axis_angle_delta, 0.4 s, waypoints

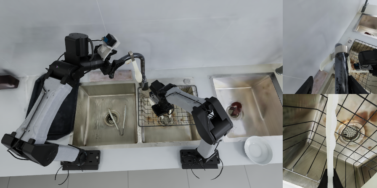R 233 -115 20, -18 9 -98, 45 -88 -16, 8. L 396 86 346, 52 -69 -51, -82 -56 -8, 60. Camera 10 -13 885, 37 0 -93, -1 -100 -1

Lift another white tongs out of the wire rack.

right position: -0.8 1.8 2.9; rotation: 0.19 0.32 -0.93 14.3; gripper: 0.0
left position: -5.2 5.8 2.0; rotation: -0.48 -0.45 -0.75 3.8; gripper: 6.0
